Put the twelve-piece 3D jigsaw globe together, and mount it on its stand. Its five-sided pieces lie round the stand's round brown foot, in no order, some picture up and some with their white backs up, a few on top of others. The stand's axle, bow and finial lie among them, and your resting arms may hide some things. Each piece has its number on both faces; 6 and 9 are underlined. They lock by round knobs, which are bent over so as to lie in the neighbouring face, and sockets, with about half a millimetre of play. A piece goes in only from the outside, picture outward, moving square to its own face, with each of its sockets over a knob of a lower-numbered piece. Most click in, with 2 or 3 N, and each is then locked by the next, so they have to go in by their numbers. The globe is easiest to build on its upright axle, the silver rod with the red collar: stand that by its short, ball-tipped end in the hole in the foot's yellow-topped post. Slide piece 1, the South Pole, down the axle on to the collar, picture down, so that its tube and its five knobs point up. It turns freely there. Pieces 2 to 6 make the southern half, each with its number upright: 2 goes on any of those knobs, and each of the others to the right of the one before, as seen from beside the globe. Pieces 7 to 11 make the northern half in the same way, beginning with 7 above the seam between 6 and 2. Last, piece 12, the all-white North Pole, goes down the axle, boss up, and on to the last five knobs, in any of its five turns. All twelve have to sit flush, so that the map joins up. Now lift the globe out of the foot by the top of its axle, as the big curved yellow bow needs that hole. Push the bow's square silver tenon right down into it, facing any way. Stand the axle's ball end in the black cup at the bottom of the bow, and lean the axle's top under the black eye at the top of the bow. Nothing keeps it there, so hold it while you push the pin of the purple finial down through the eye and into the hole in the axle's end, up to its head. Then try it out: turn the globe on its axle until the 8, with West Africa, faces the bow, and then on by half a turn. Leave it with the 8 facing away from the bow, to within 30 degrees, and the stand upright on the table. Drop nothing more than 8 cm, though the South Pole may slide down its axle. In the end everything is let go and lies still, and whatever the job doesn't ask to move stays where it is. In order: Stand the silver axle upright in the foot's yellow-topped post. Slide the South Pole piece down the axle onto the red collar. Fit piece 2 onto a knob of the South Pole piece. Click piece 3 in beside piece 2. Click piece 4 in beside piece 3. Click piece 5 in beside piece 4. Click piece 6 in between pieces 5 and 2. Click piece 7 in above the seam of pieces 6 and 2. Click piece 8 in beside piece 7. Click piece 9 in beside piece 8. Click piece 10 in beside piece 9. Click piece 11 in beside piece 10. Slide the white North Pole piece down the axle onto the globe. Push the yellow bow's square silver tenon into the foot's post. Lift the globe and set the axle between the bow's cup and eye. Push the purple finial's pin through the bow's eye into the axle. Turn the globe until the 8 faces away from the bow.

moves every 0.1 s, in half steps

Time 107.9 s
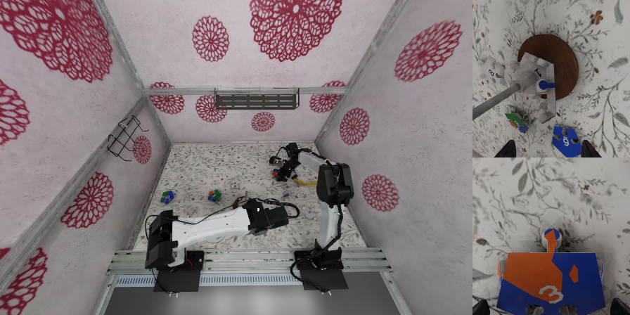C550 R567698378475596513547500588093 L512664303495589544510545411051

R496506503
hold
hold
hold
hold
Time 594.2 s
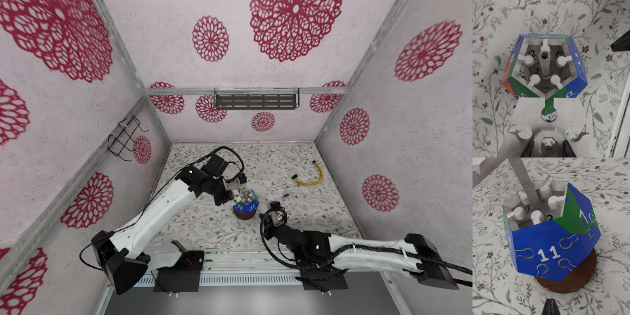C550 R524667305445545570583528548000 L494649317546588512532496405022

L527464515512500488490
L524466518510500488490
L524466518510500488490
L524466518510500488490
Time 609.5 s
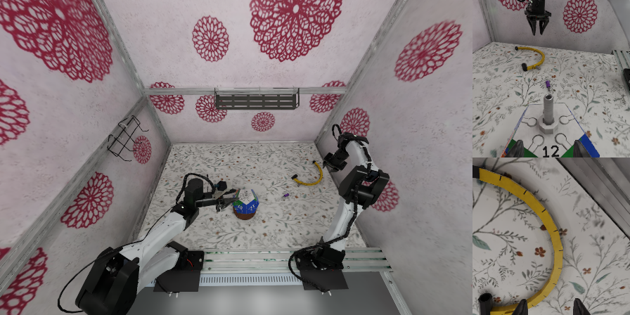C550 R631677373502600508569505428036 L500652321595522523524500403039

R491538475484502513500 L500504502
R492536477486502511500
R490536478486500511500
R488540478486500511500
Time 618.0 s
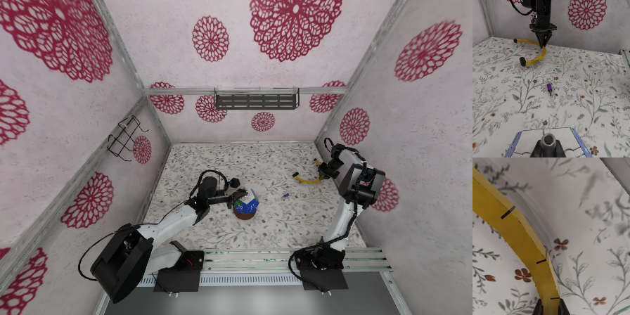C550 R629695369497600503568504427011 L511655325593526525527497404010

R500474500 L499436494507504493492
R500474500 L500426492509506492492
R502474502 L502420491510506490492
R502474502506500497490 L504416489512508488492
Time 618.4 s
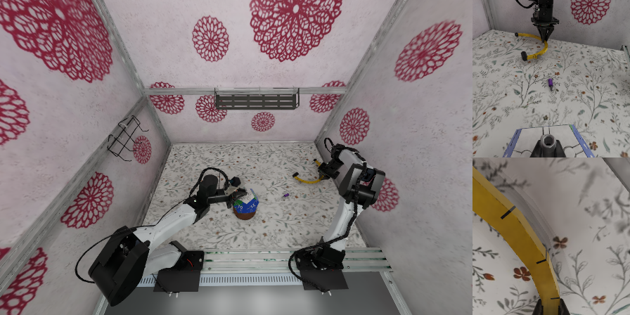C550 R629695368497600502568504427011 L511655325592531525528496404009

R502474502506500497490 L504410489514508485492
R503476504506500497490 L504404491513508483492
R502480502 L506398491515508481492
R502490502 L506392491516508479492
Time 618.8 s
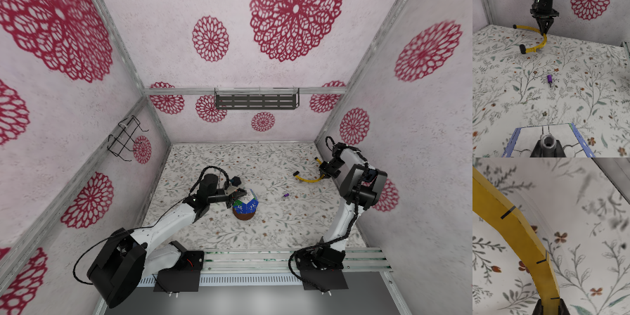C550 R629692369498600505568505427011 L510655325591533524527495404009

L508390490516508479492
R500504500 L509390492516508477492
L509390492518508476492
R500504500 L509390492520508474492
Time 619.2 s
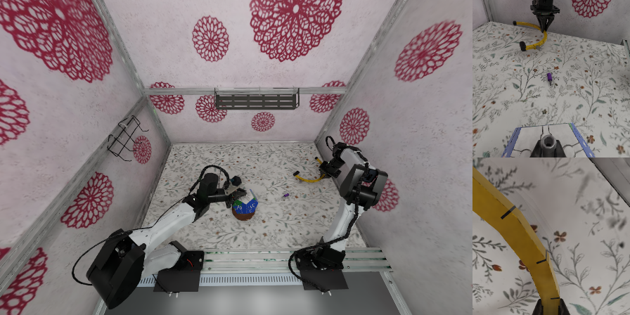C550 R630692369498600505568505427011 L510655325590535524528495404009

L511390492520508474492
L511390492520508474492
L511390492520508474492
L511392492520508474492
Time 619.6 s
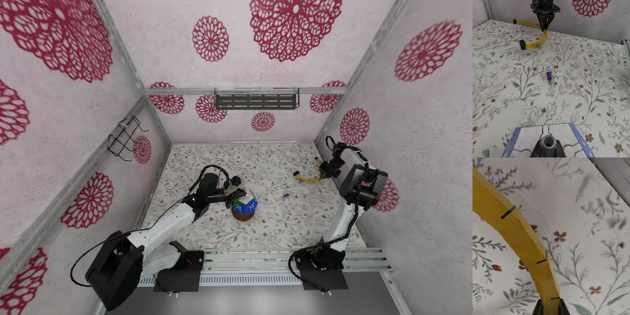C550 R630692369498600505568505427011 L509654324590536524528493404009

L513394493521508474492
L516398497523510473492
L517404503528510474492
L519408505532510476492
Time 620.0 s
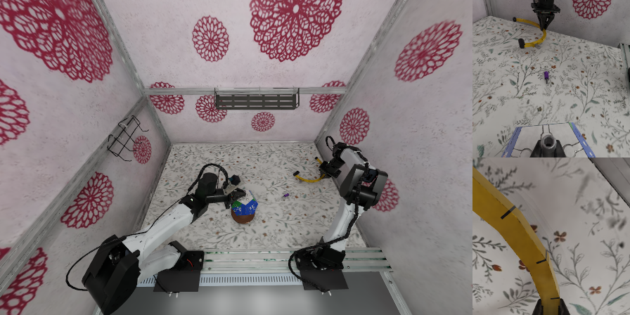C550 R630692369498600505568505427011 L509653323590537524530489405010

L519408503532512476492
L519410503532512476492
L515418505532510478492
L506486511519500494492
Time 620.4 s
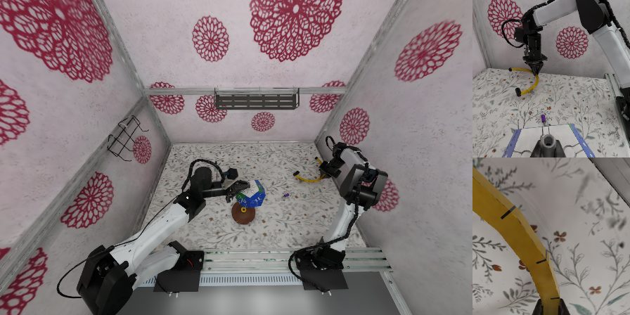C550 R630692369498600505568505427011 L512631322597515520520502402009

L498582521493490516492
L495626527474484525492
L491620526474482525492
L489586518483484519492
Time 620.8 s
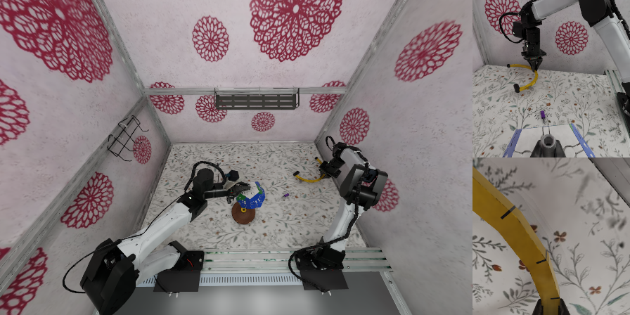C550 R630692369498600505568505427011 L512637323596518519520500402009

L490544514492486514492
L494514511499490506492
L495502507
hold
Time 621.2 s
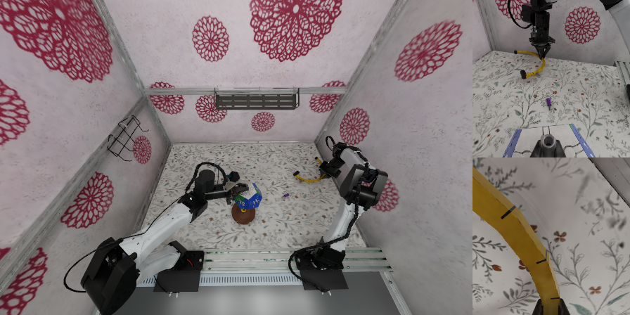C550 R630692369498600505568505427011 L511641325594523524525499403009

hold
L499496496
L499494496
L499494496
R479500510509496502490 L473486507501496504492
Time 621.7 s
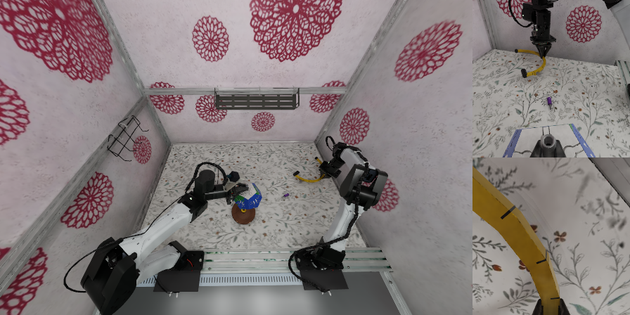C550 R630692369498600505568505427011 L511642325594524525526499403010

R457498520517490505490 L446476516498488511492
R444498525524486508490 L431468523499484514492
R430482529532484508490 L424470520499484518492
R430460540542482508490 L423480512498486521492
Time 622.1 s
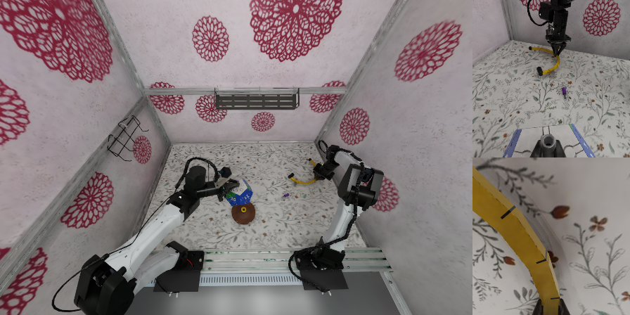C550 R621696369495600508572509432011 L500638329589530535536501407009

R437452542544484508490 L428496505493488520492
R435452543547482510490 L426516494488488521492
R432458539545480512490 L426526483486490521492
R433464533541480511490 L431526478487492519492
